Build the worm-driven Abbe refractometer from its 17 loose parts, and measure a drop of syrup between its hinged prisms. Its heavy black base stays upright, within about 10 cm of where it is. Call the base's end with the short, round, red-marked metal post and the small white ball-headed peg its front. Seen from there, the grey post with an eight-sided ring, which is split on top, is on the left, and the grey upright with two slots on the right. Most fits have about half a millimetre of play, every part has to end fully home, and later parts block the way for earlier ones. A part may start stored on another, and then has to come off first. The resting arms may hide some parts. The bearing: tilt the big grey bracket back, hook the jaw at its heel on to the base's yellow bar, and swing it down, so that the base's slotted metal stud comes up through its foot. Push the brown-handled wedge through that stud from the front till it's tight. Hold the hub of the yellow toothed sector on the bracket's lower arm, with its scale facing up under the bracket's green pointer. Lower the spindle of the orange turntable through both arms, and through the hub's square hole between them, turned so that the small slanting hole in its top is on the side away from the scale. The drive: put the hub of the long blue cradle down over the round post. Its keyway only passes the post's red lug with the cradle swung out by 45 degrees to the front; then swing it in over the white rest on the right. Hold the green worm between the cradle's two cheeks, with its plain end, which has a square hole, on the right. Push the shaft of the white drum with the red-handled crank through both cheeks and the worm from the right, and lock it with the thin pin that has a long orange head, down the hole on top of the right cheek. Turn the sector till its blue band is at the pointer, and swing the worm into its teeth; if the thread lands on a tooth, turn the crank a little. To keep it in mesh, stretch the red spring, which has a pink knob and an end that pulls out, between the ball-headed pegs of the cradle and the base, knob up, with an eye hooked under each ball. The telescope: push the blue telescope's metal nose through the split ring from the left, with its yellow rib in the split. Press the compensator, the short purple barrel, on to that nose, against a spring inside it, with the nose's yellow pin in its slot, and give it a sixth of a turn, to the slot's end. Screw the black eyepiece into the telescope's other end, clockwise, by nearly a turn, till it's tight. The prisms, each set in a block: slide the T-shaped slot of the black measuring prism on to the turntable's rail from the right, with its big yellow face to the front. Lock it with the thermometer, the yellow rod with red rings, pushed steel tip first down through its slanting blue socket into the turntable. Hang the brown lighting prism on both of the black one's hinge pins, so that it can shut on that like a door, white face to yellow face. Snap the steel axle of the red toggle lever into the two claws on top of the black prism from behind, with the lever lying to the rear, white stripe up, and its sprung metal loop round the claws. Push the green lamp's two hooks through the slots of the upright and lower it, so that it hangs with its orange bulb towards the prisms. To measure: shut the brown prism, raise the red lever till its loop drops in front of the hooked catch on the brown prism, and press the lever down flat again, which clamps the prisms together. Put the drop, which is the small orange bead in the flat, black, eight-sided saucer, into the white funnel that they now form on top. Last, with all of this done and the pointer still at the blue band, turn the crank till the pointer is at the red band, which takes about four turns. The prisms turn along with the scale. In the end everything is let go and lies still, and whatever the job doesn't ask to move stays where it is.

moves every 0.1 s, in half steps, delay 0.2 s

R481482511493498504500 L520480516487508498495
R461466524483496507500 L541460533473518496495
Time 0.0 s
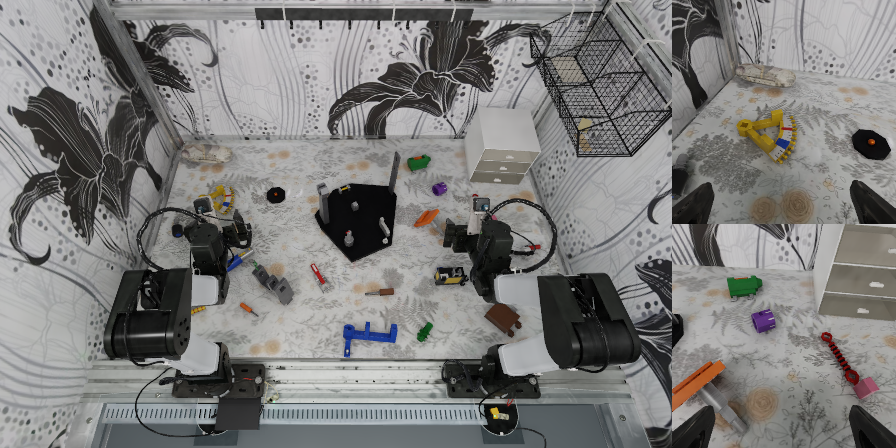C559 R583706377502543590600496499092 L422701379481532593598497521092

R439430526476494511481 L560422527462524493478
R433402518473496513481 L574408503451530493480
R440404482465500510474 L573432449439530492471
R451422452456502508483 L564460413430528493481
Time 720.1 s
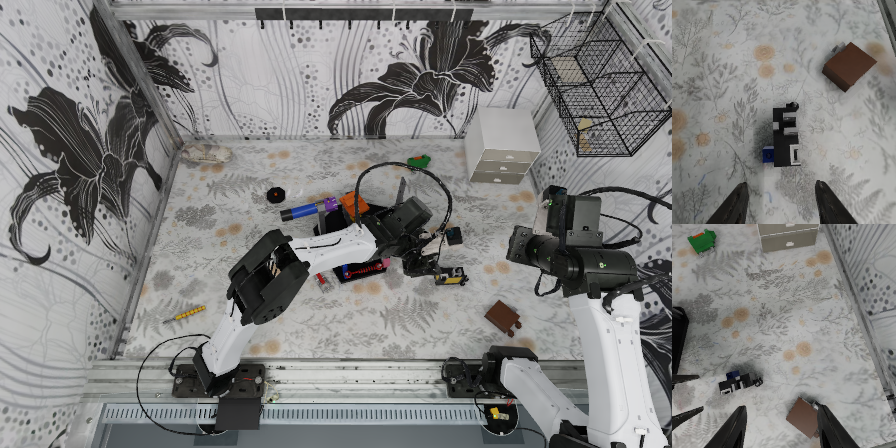C559 R594666339514580558597501474050 L561705343571570498501497400044

R499508494 L538542507504488500500
R501508493 L534536509506490499500
R501508493 L526530511506490499500
R501508493 L520524512506490499500
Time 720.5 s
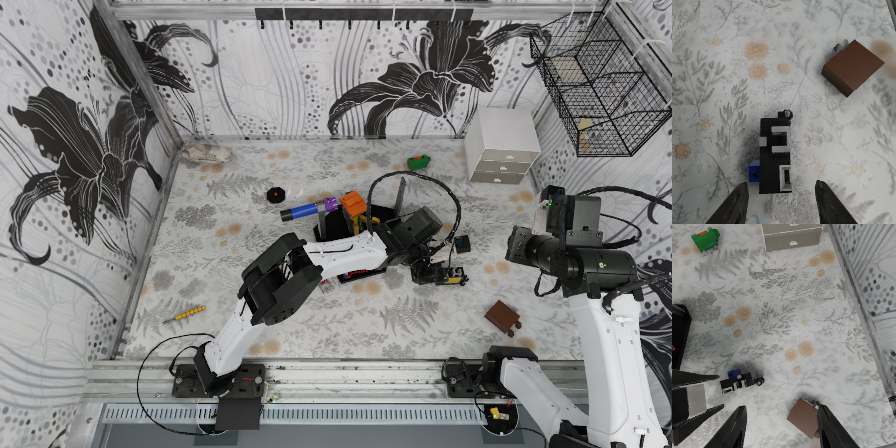C559 R594666339514580558597502475050 L565709342570571499502497400044

R501508493 L517522514506492499500
R501508493 L516522512506492499500
R501508493 L514522513505492502500
R501508493 L513524511505492502500
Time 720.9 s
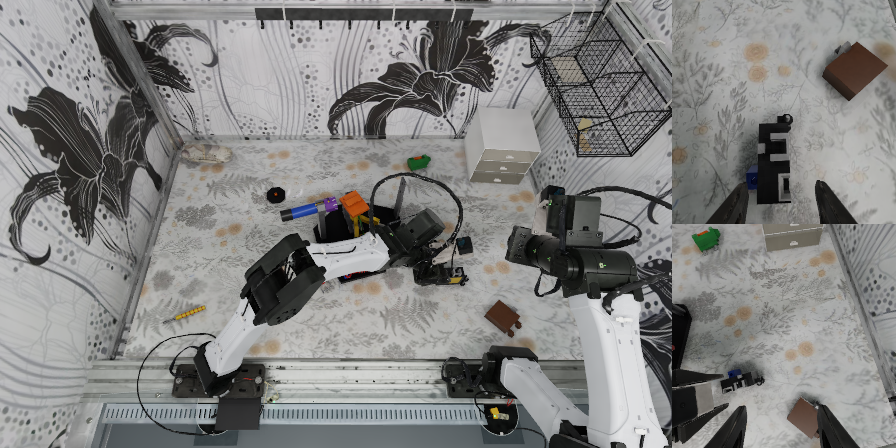C559 R594666339513580558597502475050 L566709342571571499502497400044

R502508495 L513524511505492502500
R501506497 L510528510504492503500
R501504497 L509528509504492503500
L509528509504492503500
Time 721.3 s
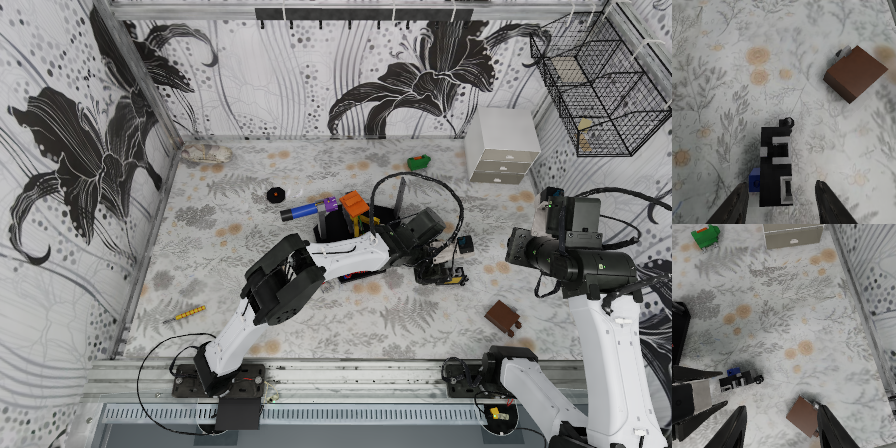C559 R594667338513581558597501476050 L567709342571570500502498400044

L509528509504492503500
L509528509504492503500
L509528509504492503500
L509524509504494503500
L507514508
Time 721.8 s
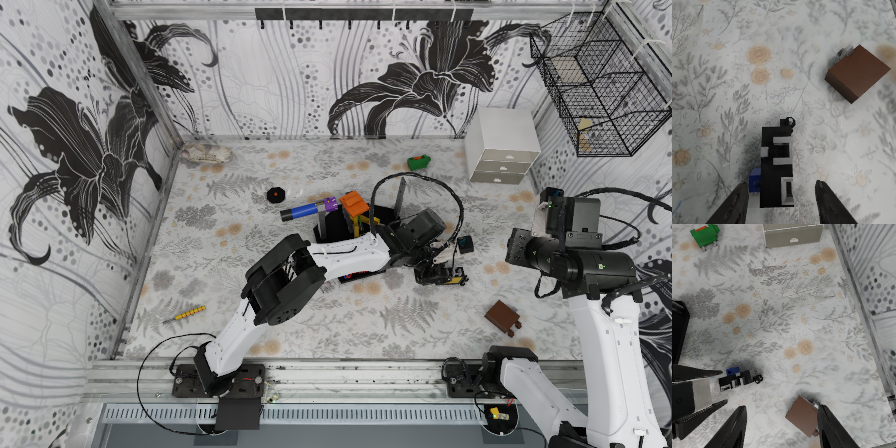C559 R594667338513581557597501476050 L567710342571571501504498400044

L506502506
L506494506
L506492506
L505494504
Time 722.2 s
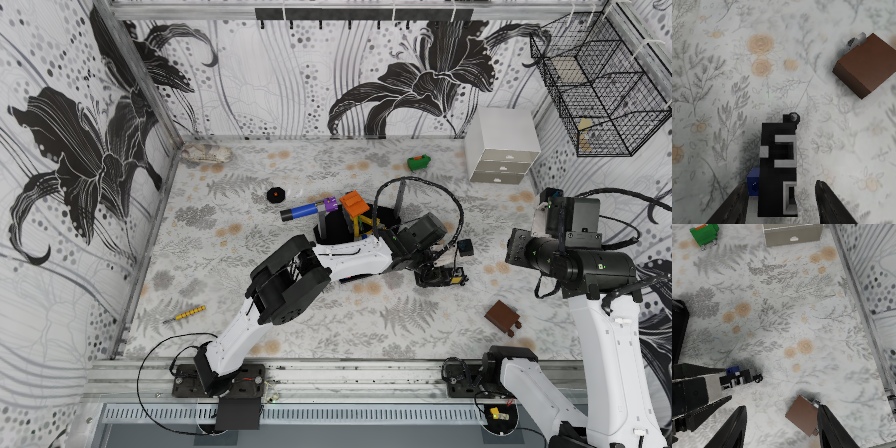C559 R594667338513581557597501476050 L567713343569572503505498400044

L505494504
L504496503
L504496503
L504496503
L504496503
L504496503
L504496503
L504496503
hold
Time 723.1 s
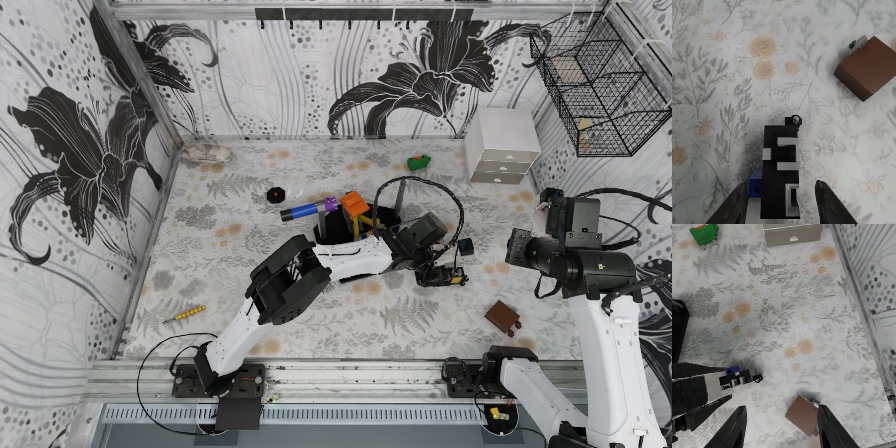C559 R594667338513581557597501476050 L568713343570572503505499400044

hold
hold
hold
L509510500
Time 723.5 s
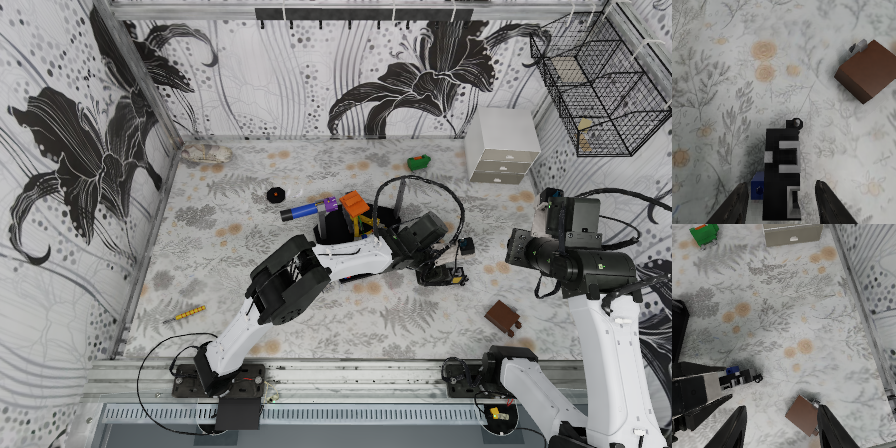C559 R594667338513581557597501476050 L568712343570571503505499400044

L519518501499502498500
L521522500
L518522499
L515516499
L515510499
